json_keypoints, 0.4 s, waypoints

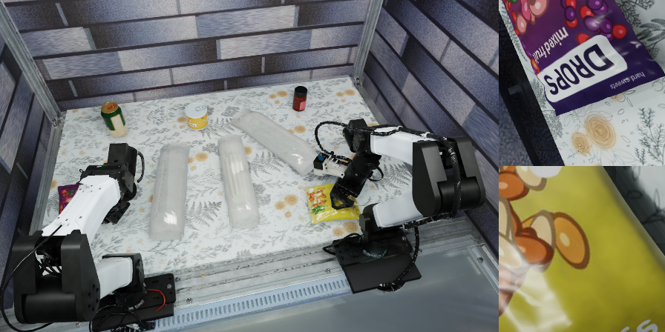R 161 -283 35, 5 16 -99, 73 -68 -7, 94. L 200 379 114, 34 59 -73, -41 -61 -68, 34. Camera -355 103 851, 63 -14 -76, -21 -98 0
{"right": {"points": [154.1, -301.9, 153.4, 119.2, -244.2, 39.0, 202.2, -321.9, 31.2]}, "left": {"points": [159.7, 307.7, 202.0, 188.9, 362.1, 95.6, 211.0, 394.9, 132.1]}}

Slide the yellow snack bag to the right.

{"right": {"points": [188.8, -362.0, 146.2, 150.3, -319.2, 26.4, 237.2, -393.2, 26.5]}, "left": {"points": [163.0, 311.5, 212.3, 196.9, 372.9, 111.3, 216.0, 404.3, 151.3]}}
